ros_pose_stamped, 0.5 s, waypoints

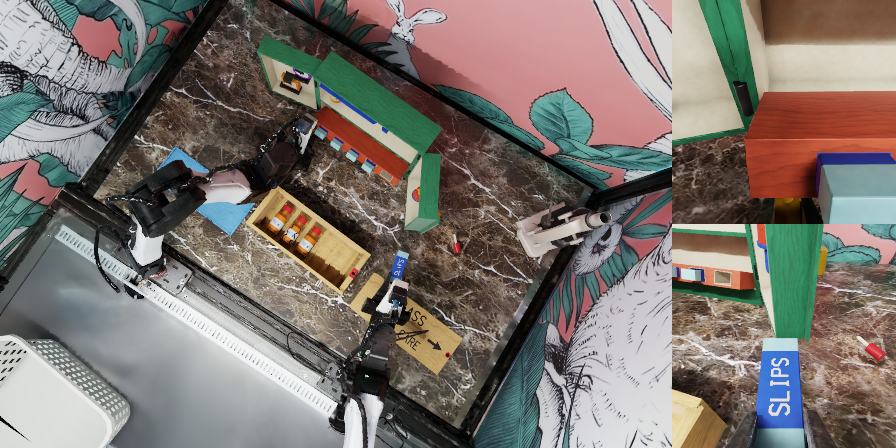R 279 -225 118, 91 21 -36, 22 -98 -3, 25. L 489 137 45, 89 -6 -46, -7 -100 0, 14. Camera 203 -116 1229, 10 7 -99, 53 -85 0
right_pose: {position: {x: 0.2791, y: -0.2246, z: 0.1178}, orientation: {x: -0.820, y: -0.081, z: -0.562, w: 0.074}}
right_gripper: {position: 0.0253}
left_pose: {position: {x: 0.4889, y: 0.1366, z: 0.0454}, orientation: {x: 0.853, y: -0.030, z: 0.521, w: 0.020}}
left_gripper: {position: 0.0140}

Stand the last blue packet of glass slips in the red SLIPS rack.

right_pose: {position: {x: 0.2936, y: -0.1764, z: 0.1210}, orientation: {x: -0.868, y: -0.011, z: -0.496, w: 0.017}}
right_gripper: {position: 0.0154}
left_pose: {position: {x: 0.4904, y: 0.1383, z: 0.0364}, orientation: {x: 0.859, y: -0.029, z: 0.510, w: 0.021}}
left_gripper: {position: 0.0000}
